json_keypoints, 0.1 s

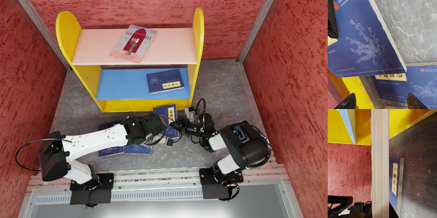R 242 -89 91, 39 89 -26, 1 -29 -96, 11. L 188 11 123, 40 -16 -90, -83 35 -43, 63. Camera -125 -50 919, 49 0 -87, -4 -100 -2
{"right": {"points": [195.6, -195.5, 122.5, 241.6, -84.8, 106.3, 242.0, -93.7, 76.6]}, "left": {"points": [140.4, 29.4, 231.6, 153.5, 25.1, 105.4, 222.2, -4.1, 140.6]}}

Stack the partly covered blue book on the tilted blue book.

{"right": {"points": [182.2, -197.5, 122.2, 228.2, -90.4, 91.8, 227.5, -97.3, 73.1]}, "left": {"points": [121.4, 41.9, 223.0, 122.4, 42.7, 96.1, 193.1, 10.5, 123.2]}}
